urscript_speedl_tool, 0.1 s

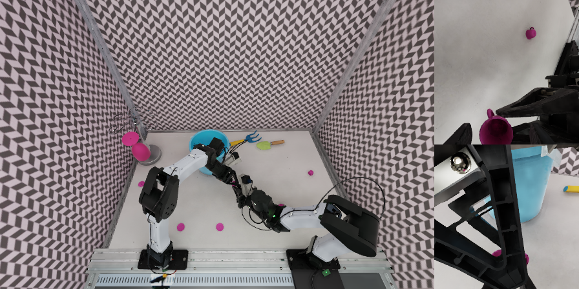R 73 767 375, -55 33 77, 83 12 54, 21. L 60 749 395, 66 72 -21, 47 -62 -63, 51. Camera 887, -2 77 64, 100 2 0

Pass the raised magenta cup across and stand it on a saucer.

speedl(in_tool([0.000, 0.000, 0.000, 0.00, 0.00, 0.00]), a=5) # right
rq_move(214) # right
speedl(in_tool([0.000, 0.000, 0.000, -0.07, -0.02, -0.01]), a=5) # left
rq_move(131) # left
